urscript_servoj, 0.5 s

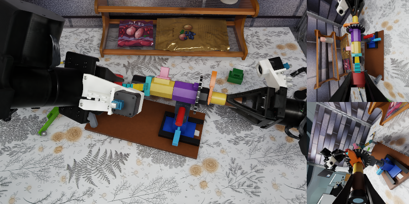R joints -8 84 21 57 -82 63, 275 -174 174, 28 96 -2, 32 -11 -94, 24. L joints -39 67 62 -35 9 74, 256 66 243, 49 -60 -63, -67 20 -71, 30. Camera -30 4 590, 59 -2 -81, -2 -100 1
servoj([-0.1348, 1.4698, 0.3651, 0.9895, -1.4339, 1.1079]) # right
rq_move(191) # right
servoj([-0.6751, 1.1637, 1.0788, -0.6108, 0.1610, 1.2914]) # left
rq_move(175) # left

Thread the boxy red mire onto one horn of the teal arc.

servoj([-0.1367, 1.4709, 0.3657, 0.9903, -1.4335, 1.1100]) # right
rq_move(255) # right
servoj([-0.6902, 1.1657, 1.1027, -0.6262, 0.1049, 1.2872]) # left
rq_move(255) # left
